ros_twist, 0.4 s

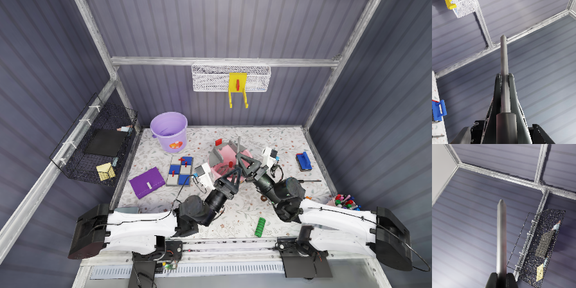R 220 -23 377, 64 67 39, 41 13 -90, 8. L 173 -6 355, 76 -61 25, -41 -14 90, 54. Camera -141 71 878, 64 -2 -76, -2 -100 1

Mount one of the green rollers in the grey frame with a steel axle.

right_twist: {linear: {x: 0.000, y: 0.000, z: 0.000}, angular: {x: 0.00, y: 0.00, z: 0.00}}
right_gripper: {position: 0.000}
left_twist: {linear: {x: 0.000, y: 0.000, z: -0.003}, angular: {x: 0.01, y: 0.00, z: 0.00}}
left_gripper: {position: 0.050}
